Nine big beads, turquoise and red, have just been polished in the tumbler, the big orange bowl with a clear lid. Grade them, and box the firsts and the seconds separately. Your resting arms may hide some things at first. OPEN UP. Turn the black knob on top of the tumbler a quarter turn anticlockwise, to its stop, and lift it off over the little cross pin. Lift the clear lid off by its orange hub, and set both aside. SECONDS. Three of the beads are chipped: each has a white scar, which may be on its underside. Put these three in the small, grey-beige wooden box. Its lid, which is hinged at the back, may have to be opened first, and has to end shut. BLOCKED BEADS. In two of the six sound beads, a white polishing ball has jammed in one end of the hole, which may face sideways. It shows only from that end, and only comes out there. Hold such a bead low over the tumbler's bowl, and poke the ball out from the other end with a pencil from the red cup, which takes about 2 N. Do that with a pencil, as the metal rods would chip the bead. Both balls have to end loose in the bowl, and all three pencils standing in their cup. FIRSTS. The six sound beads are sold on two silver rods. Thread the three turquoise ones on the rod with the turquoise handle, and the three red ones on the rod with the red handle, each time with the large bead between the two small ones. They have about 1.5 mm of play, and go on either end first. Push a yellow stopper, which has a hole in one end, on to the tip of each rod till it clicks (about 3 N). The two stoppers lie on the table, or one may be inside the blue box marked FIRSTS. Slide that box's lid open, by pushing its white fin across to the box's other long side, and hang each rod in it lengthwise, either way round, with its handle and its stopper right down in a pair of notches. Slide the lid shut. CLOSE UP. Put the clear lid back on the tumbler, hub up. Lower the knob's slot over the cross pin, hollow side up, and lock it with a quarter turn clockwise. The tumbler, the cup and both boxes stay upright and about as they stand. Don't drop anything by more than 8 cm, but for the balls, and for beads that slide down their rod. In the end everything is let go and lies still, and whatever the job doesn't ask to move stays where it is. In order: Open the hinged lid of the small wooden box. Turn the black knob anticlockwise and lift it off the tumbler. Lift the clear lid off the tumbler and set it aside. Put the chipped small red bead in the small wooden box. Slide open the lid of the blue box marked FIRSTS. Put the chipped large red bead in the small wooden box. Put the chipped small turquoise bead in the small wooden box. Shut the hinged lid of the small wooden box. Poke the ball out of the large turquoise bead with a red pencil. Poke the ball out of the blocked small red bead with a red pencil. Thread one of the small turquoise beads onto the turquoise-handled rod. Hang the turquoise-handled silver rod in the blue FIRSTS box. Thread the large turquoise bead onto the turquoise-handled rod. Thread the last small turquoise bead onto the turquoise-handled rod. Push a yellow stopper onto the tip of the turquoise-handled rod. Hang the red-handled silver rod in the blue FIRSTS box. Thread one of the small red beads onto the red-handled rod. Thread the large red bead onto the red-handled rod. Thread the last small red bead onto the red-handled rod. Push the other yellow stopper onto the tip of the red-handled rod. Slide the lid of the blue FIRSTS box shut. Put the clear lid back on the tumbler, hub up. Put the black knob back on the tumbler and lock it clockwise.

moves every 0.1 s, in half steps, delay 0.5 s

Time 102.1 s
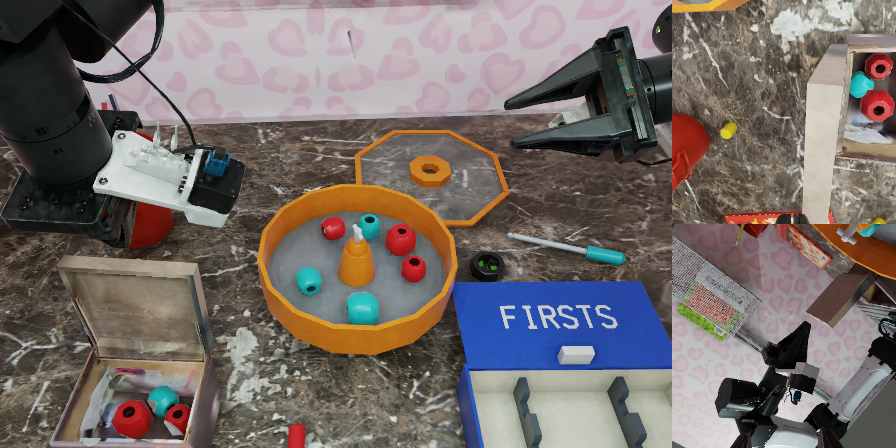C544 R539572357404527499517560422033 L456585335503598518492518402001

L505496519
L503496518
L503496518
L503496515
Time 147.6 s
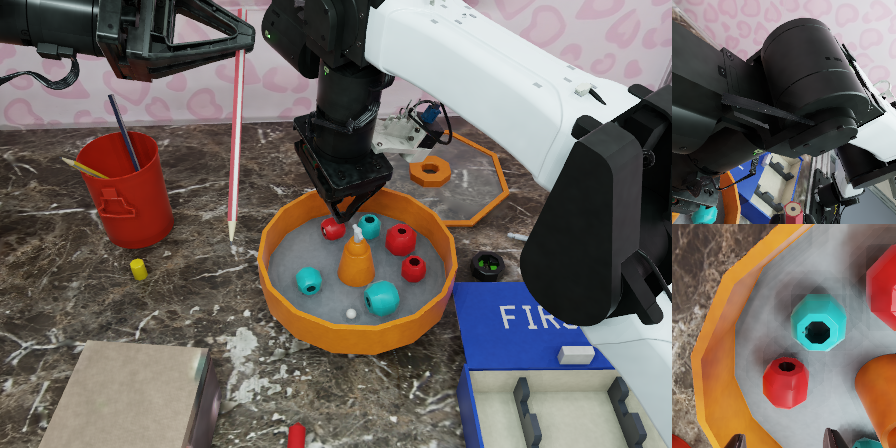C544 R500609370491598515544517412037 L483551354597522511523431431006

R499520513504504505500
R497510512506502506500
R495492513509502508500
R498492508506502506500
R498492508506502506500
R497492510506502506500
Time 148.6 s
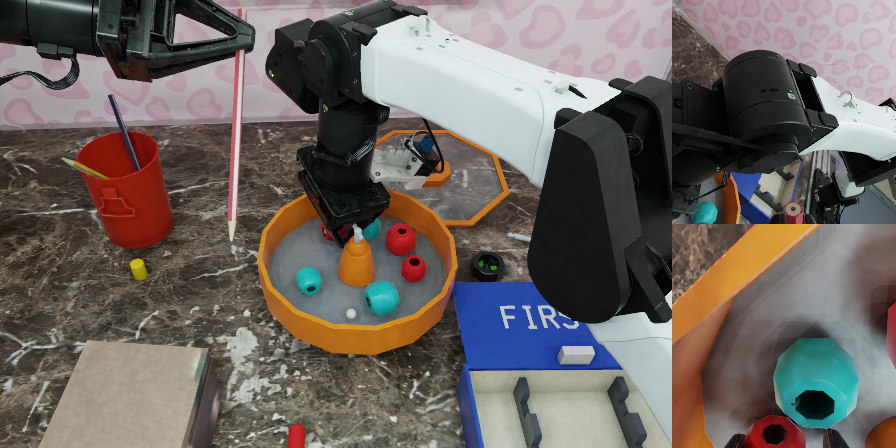C544 R500619371493599513543515411037 L483551354597522511523431431006

R501490503
R501490503
R501490503
R501490503
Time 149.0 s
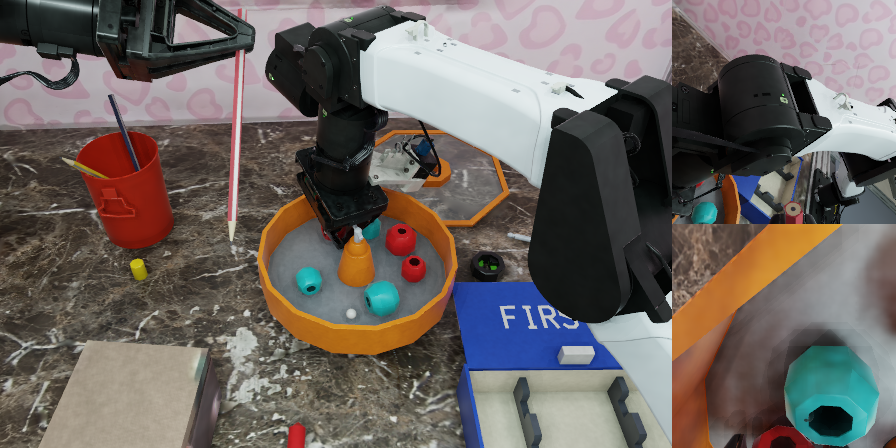C544 R500621372492599514543516411037 L483551354597522511523431431006

R502490501
R500490500
R500490500
R498492499
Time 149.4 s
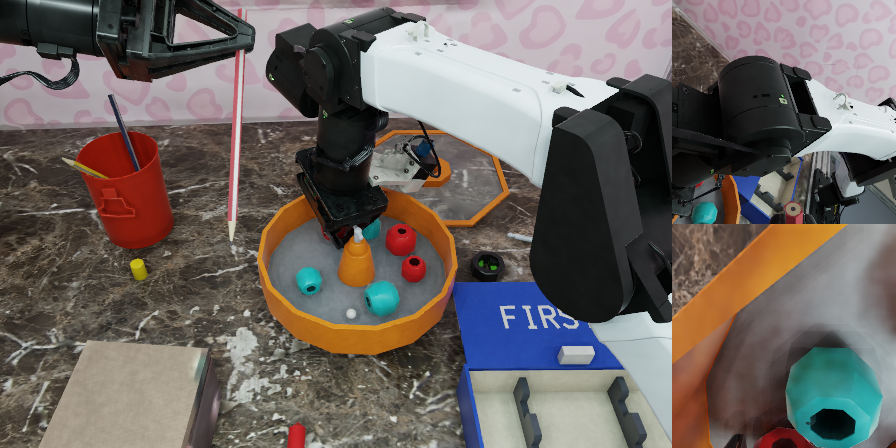C544 R500621372492599514543516411037 L483551354597522511523431431006

R498494499
R498496499
hold
hold
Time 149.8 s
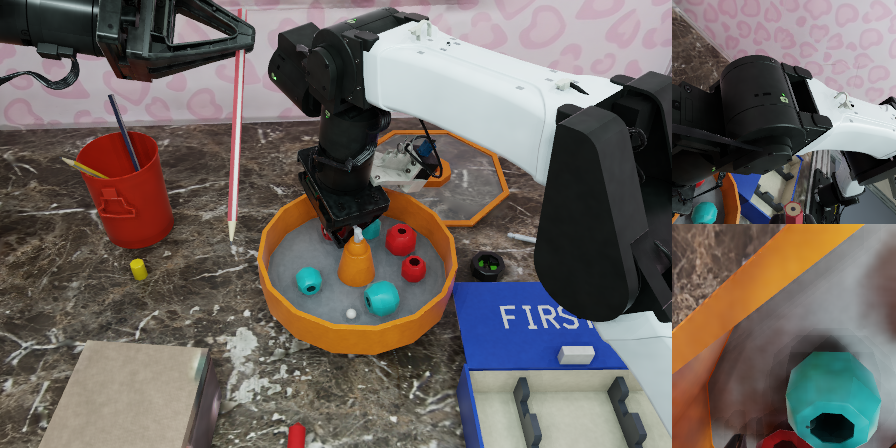C544 R500621372491599515542517411037 L483551354597522511523431431006

hold
R498500499500498500478
R498500499500498500478
R498500499500498500488
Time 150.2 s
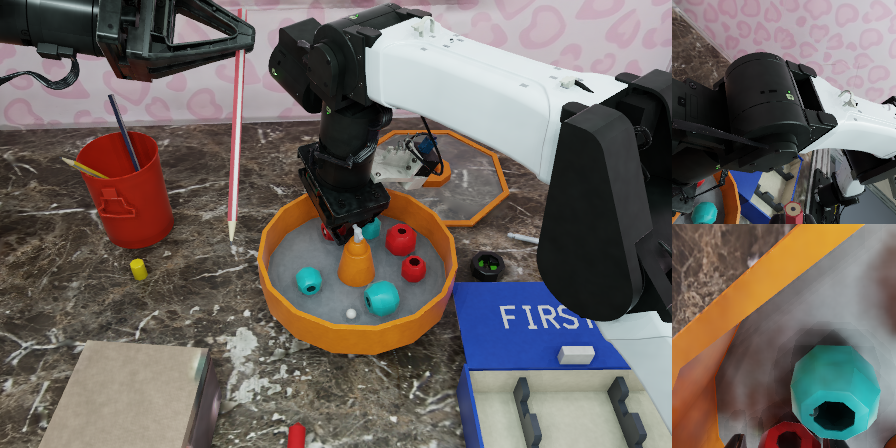C544 R500620372491598516542518411037 L483551354597522511523431431006

R498500499500500500489
R498500499500500500489
hold
hold
hold
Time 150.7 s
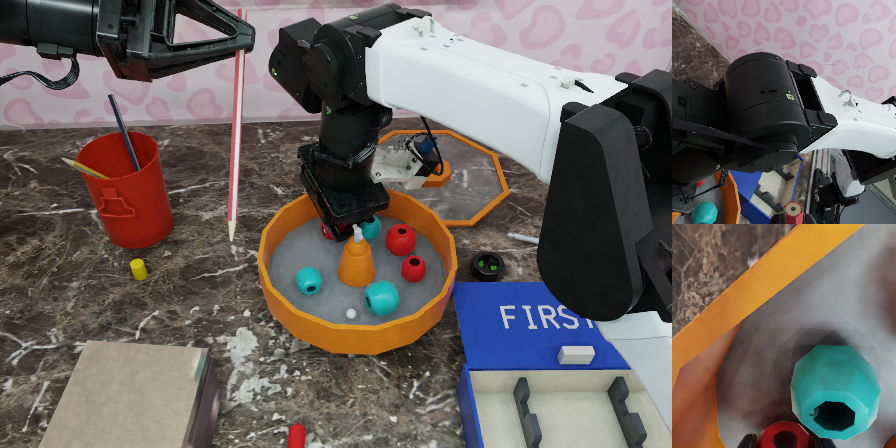C544 R500620372491598516542518411027 L483551354597522511523431431006

R505502496497500498490
R508502491495500497490
R517478480491500492490
R524454468487498490490
R517426480494496494490
R507422495501494498490
R524432495503488495490
R546458490499482486490
R565480485496480479490
R568462496506478482490
R552450498519472483490
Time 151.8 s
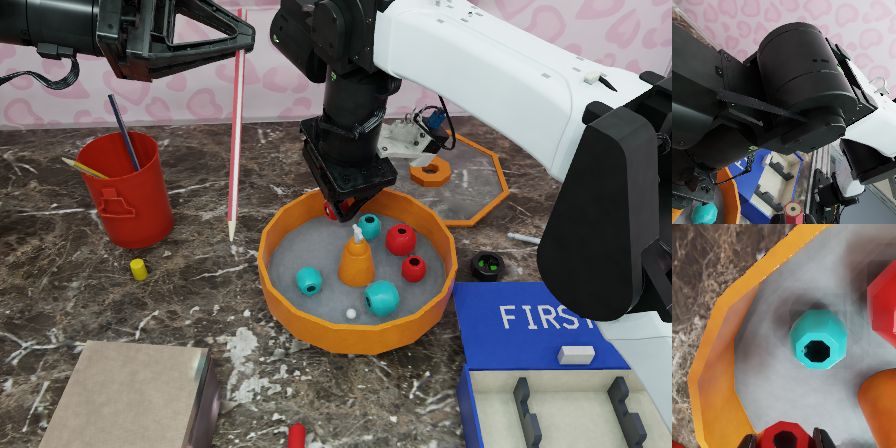C544 R501607371489598517542520411027 L483551354597522511523431431006

R535440500531466486490
R514454492541454485490 L499500497
R495476485549446480490 L500502496500502500494
R484498468550436474490 L494508518498502499494
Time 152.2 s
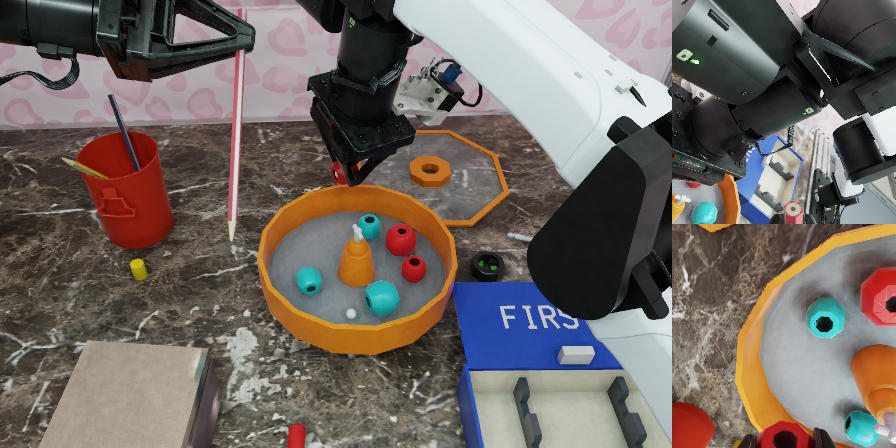C544 R504597371489597519548522415027 L483551354597522511523431431006

R476504463553430473490 L486514540494502499494
R478504459555430474490 L486526575492502498494
R482502459555430474490 L486538596492500498494
R481498468550440478490 L504548593492500498494
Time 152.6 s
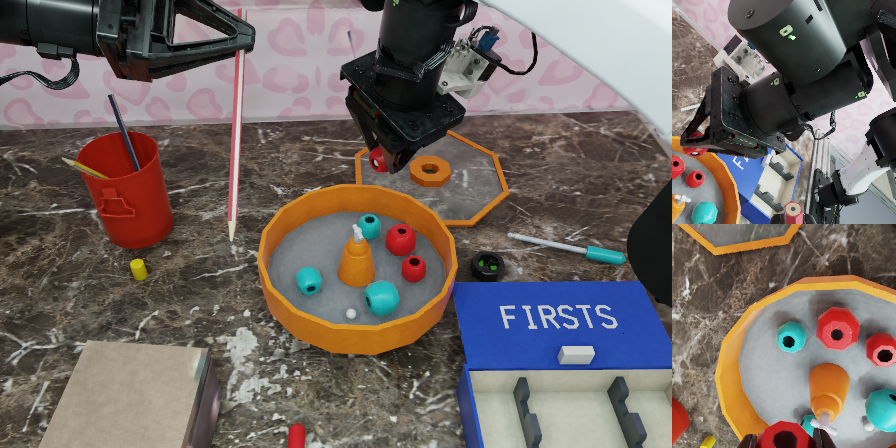C544 R513590366492596526562525426027 L483551354597522511523431431006

R477498475546448481490 L520550584495500497494
R467510490542458488490 L543554569498498496494
R458524496538464490490 L562556564500498496494
R439546506533470491490 L586568543498498496494
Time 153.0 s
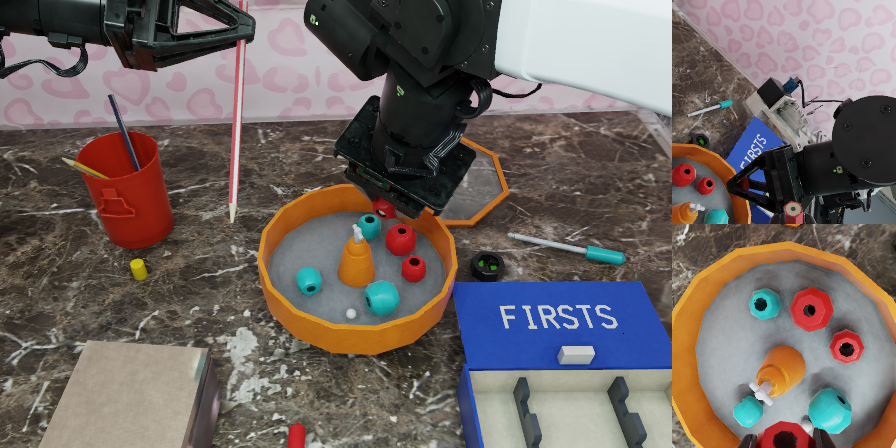C544 R513593352493592539587525457027 L482553362597521510522431431006

R426562512529474494490 L599590533493498496494
R430572512521480492490 L586598516488496500494
R444588509513486486490 L569590508487496502494
R464564509509492489490 L538554511492494502494
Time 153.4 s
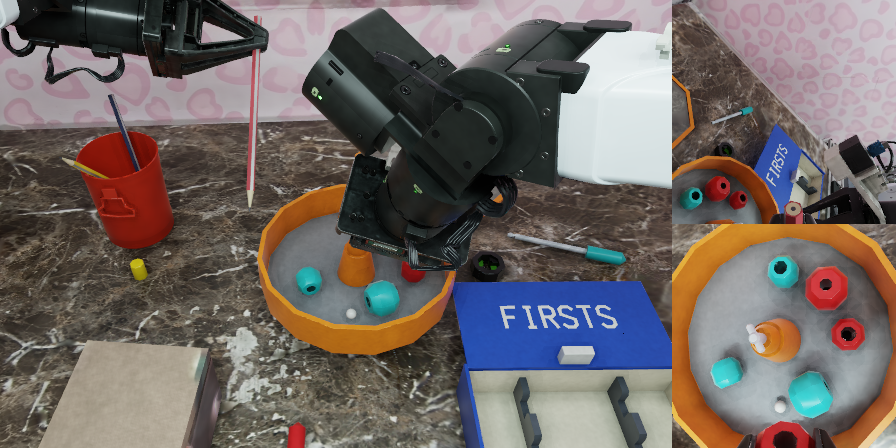C544 R511596343487585551597522487027 L485563376598520509521428434006

R480536511509496493490 L514524515499494502494
R489514515508500498490 L503512515501492503494
R492512514508500498490 L501512514501492503494
R493514512506500497490 L499514513498492503494
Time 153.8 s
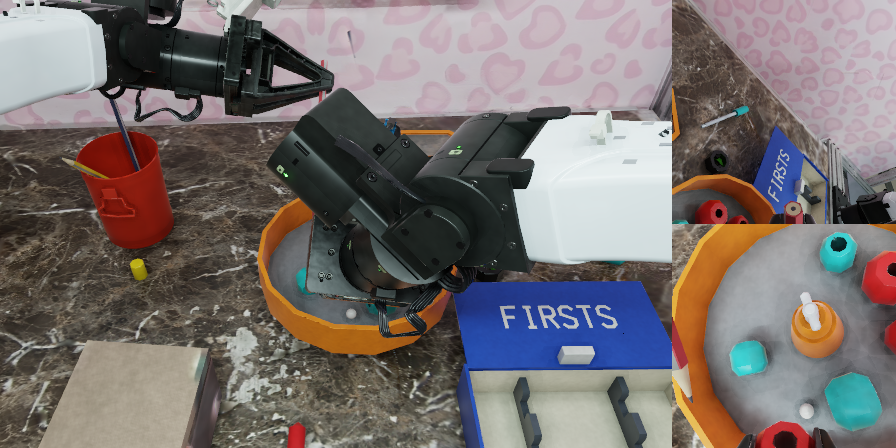C544 R503605341482581556598519503027 L500576377598519504517424437006

R496514511507502495490 L497514512498494503494
R498516508505502496490 L499514509498494503494
R500516504 L500514504
R500510500 L501510503
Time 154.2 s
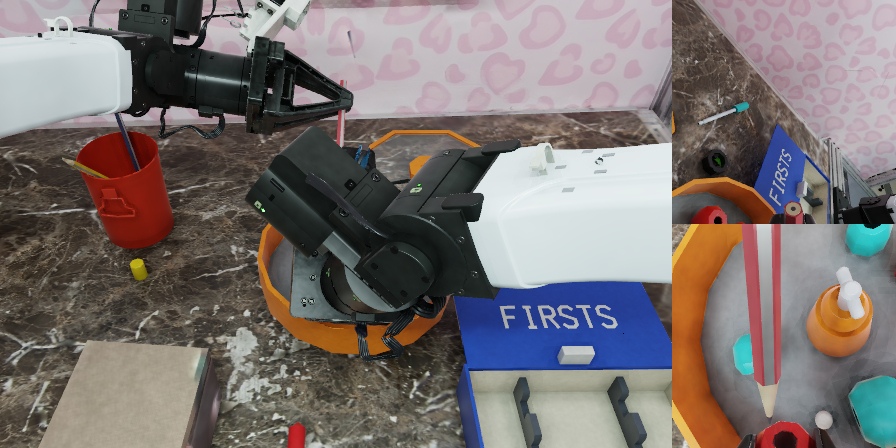C544 R500610341482581556598517506027 L503579377598519503517423439006

L500508500
hold
hold
hold
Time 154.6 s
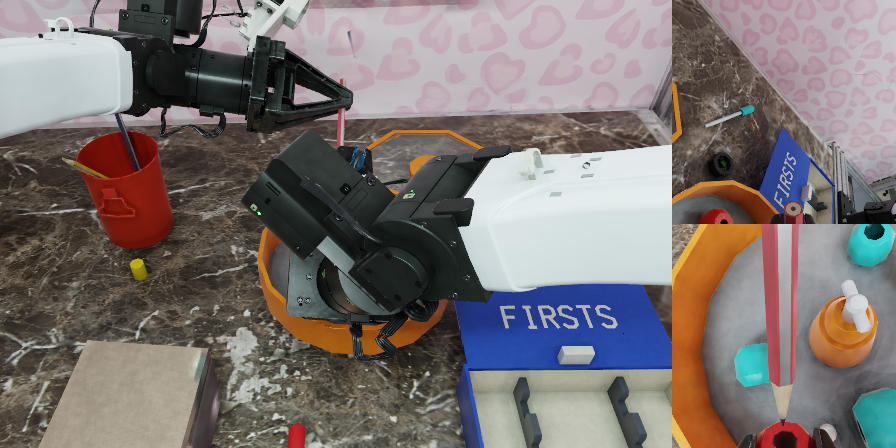C544 R500611343484579559599516506027 L503580378598520506519423439006

hold
hold
R501494505498498499490
R506486510498498496490
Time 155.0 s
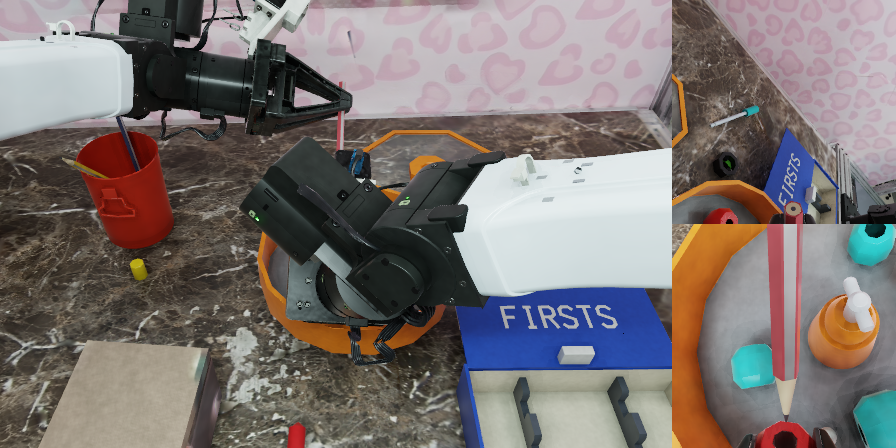C544 R499611343484579559599515506027 L503581379598520507520423439006

R506482513
R502476513
R499478513
R498482511
R499488506
R499488506
R496488507
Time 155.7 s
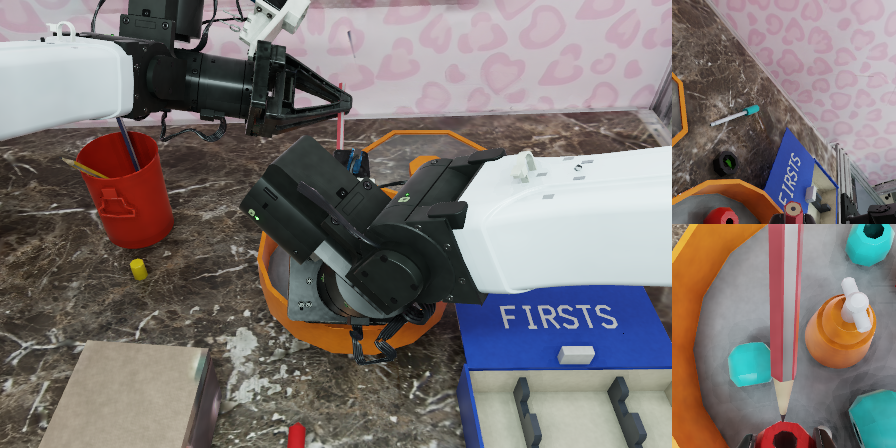C544 R500611343485579559599513507027 L503581378598520507520423440006

R496488507
R496490507
R496496502
hold
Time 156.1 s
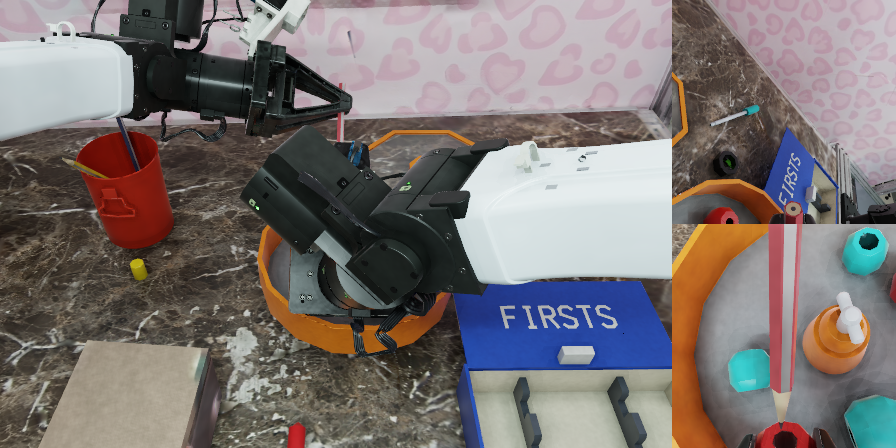C544 R500610344485579559599513508027 L503581378598520507520423440006

hold
hold
hold
hold
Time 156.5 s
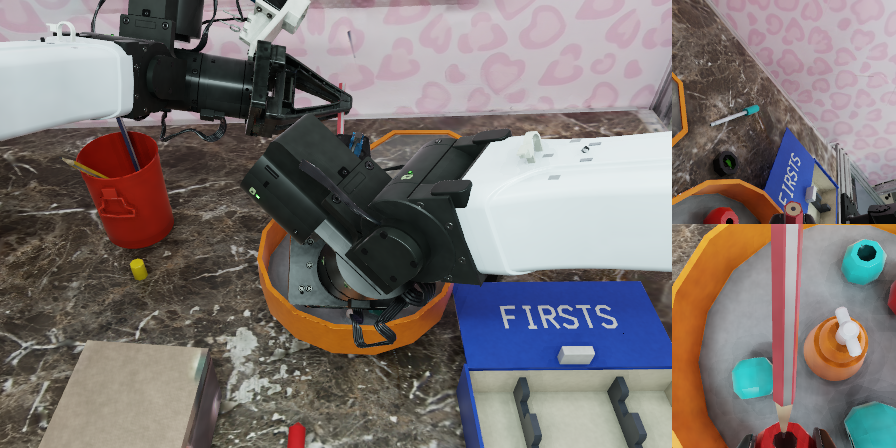C544 R500608345485579559599513507027 L503581378598520507520423440006

R500496500
R502494501
R501492503
R502488504
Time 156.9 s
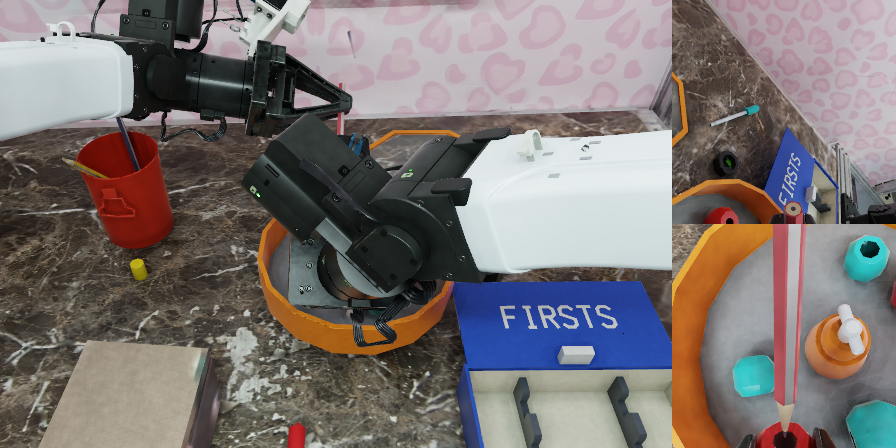C544 R500609344485580558599514507027 L503581378598520507520423440006

R503488506
R502490508
R504492509
R501492510500498500490
R503492511
R502492513
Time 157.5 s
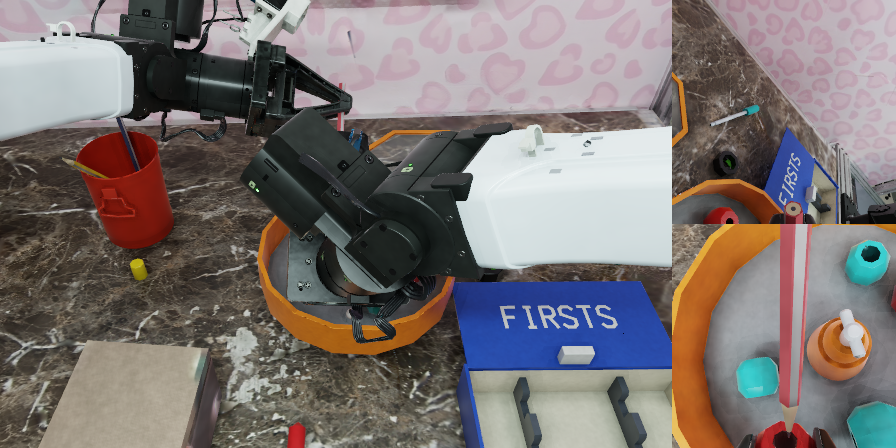C544 R500607345484580558599514508027 L503581378598520507520423440006

R502492513
R502492513
R502492513
R502490513
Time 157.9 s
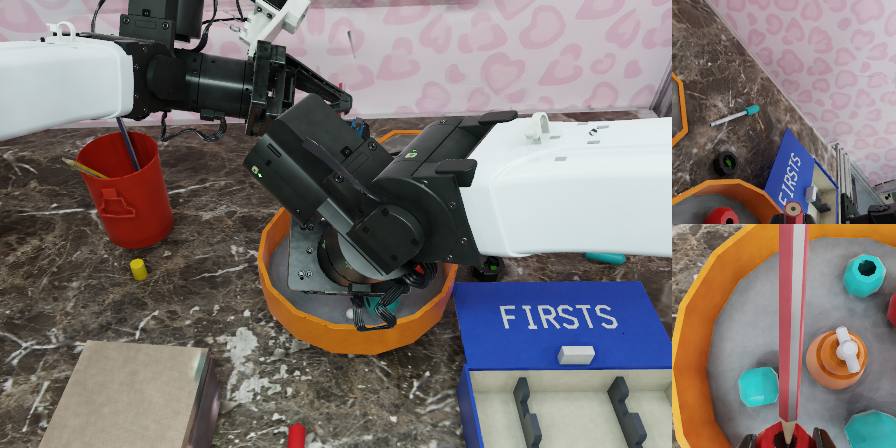C544 R500606346484580558599514508027 L503581378598520507520423440006

R501488514
R500488512
R500488512
R500488512505504503490
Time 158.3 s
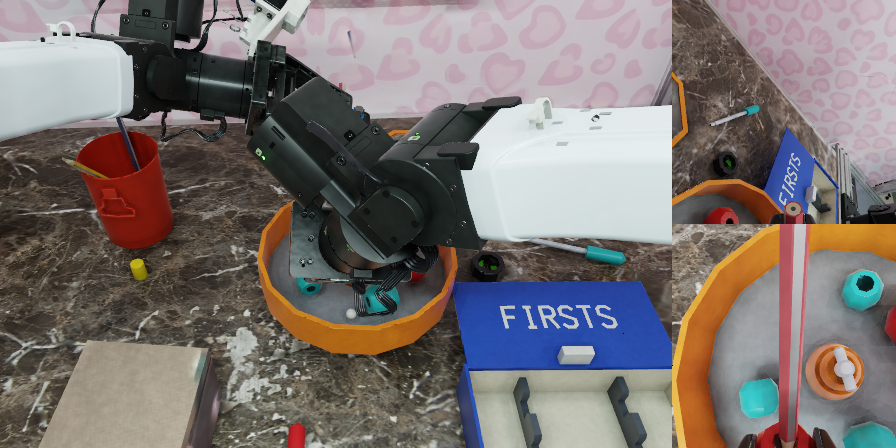C544 R500605348484580558599514508027 L503581378598520507520423439006

R500488512505504503490
R500488512505504503490
R500488512505504503490
R500488512505504503490
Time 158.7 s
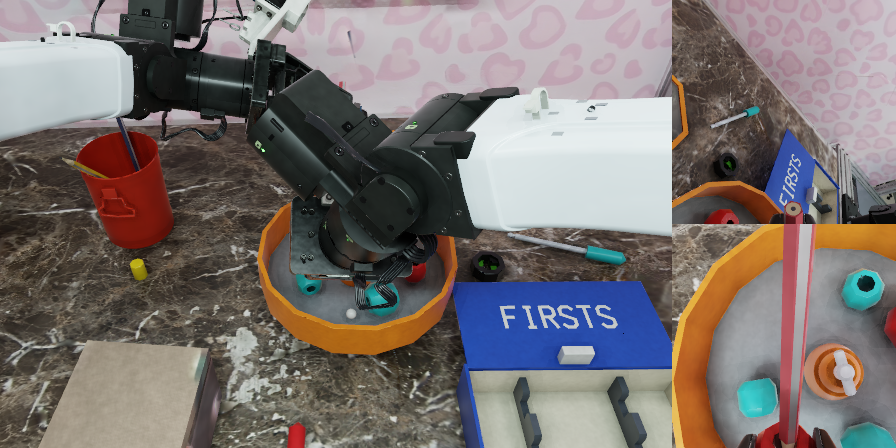C544 R500605349484581556599513509027 L503581379598520507520423439006

R500488512505504503490
R500488512505504503490
R499490509505502503490
R499492506
R498496503
hold
R499502495
R500504493
R500504493
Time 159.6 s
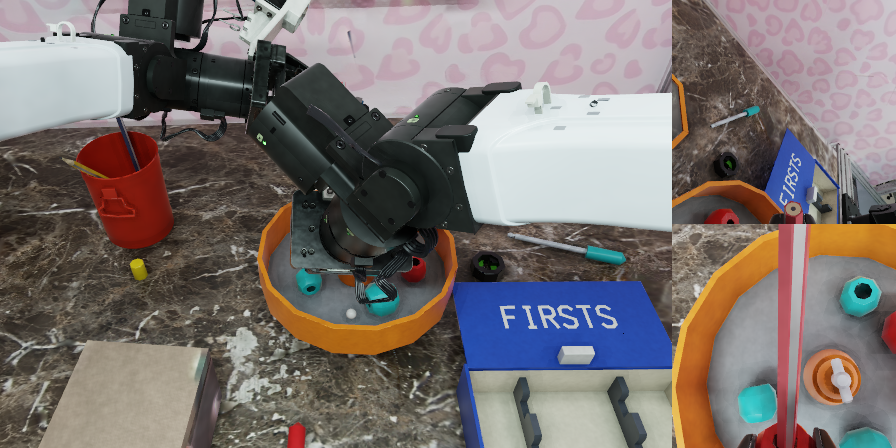C544 R500604350484581557599514508027 L503581379598520507520423439006

R500504493
R500504493
R501504494
R501504494
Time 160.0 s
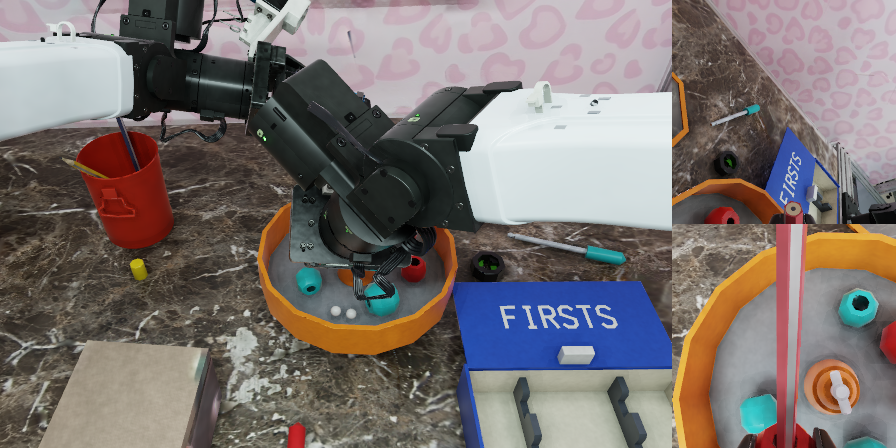C544 R500603351484579559599514508027 L503581378598520507520423439006

R503504495
R503504495
R502504497
R500504496
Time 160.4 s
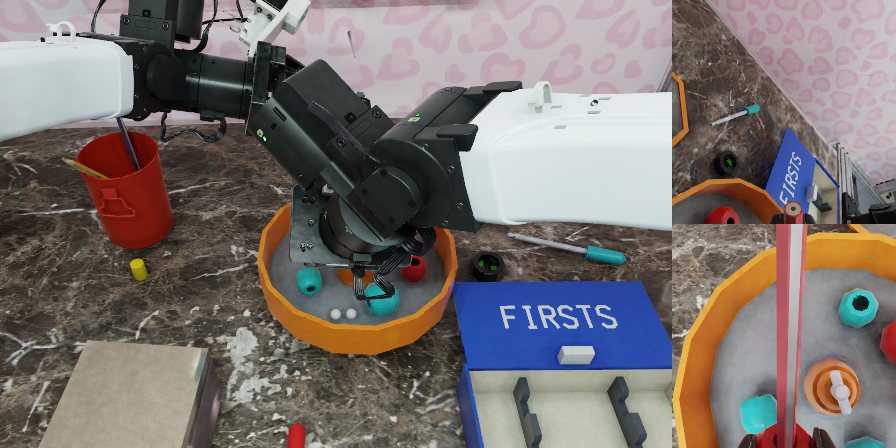C544 R500603351484579559599514508027 L503581378598520507520423439006

R500504496
R502504497
R499510486500502500490 L499496502
R497516477 L499496502
R498524468 L499496502
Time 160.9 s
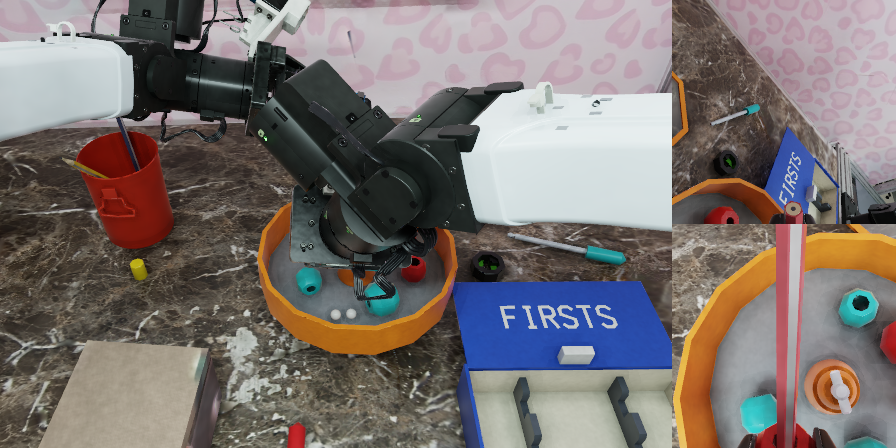C544 R500603351484579559599515508027 L503581378598520507520423440006

R498528464 L499496502
R500520477501502498490 L499496502
R503506490 L499496502
R502492504504504500490 L500498504
R500486507506504501490 L500498504
R500494496506504501490 L498504503503500502494
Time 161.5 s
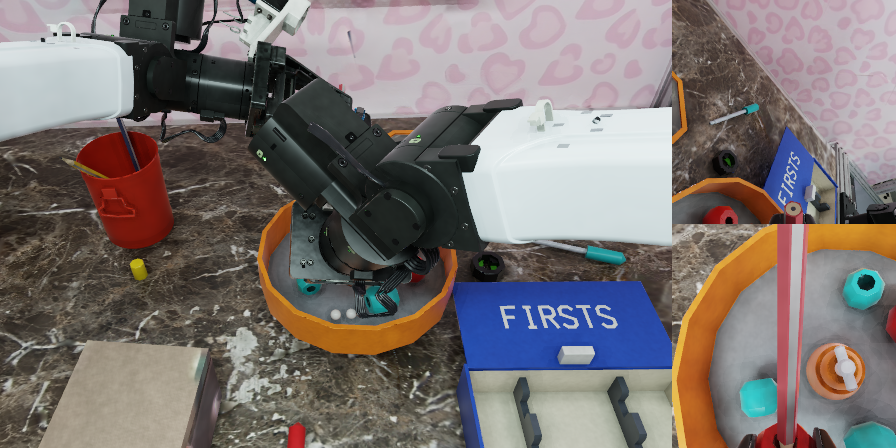C544 R500606347483580558599515508027 L503581378598520507520423440006

R499502486506504501490 L496510502501500505494
R504508481503504499490 L471508494506494517494
R506506485500502496490 L446506489511488529494
R497496510496508495490 L414490484519480543494
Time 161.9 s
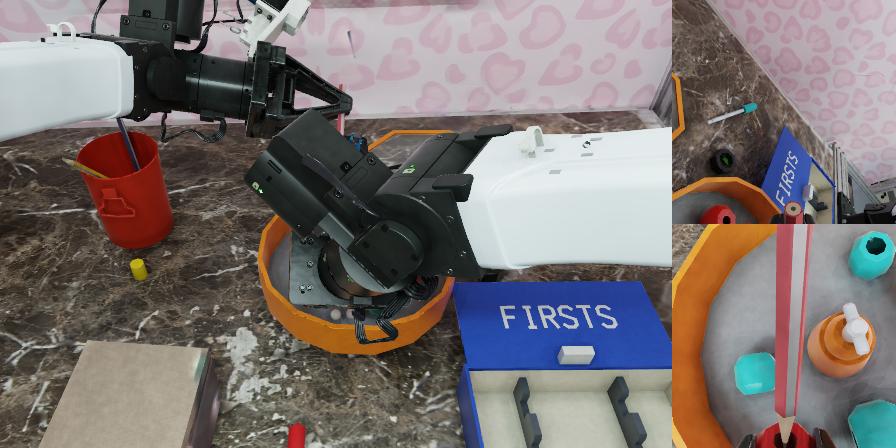C544 R500609344483581556599514509027 L503581378598520506520422441006

R484488528490510497490 L389460479529474554494
R466478547483516497490 L376432478540472558494
R453484556478518499490 L376426478545472559494
R467502545466524499490 L379446478544474560494
